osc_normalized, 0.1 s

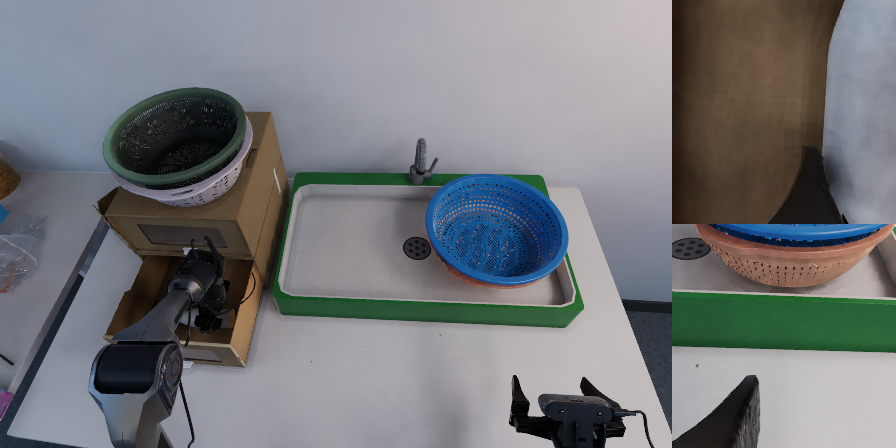R 209 -287 190, 90 -1 -44, 2 -100 7, 99. L 363 366 46, 0 22 -98, 100 5 1, 61. Camera -6 -2 889, 60 11 -79, 9 -99 -6

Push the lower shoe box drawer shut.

[0.000, 0.000, 0.000, 0.000, 0.000, 0.000, -0.99, -0.002, 0.002, 0.125, 0.004, -0.062, 0.000, -0.24]
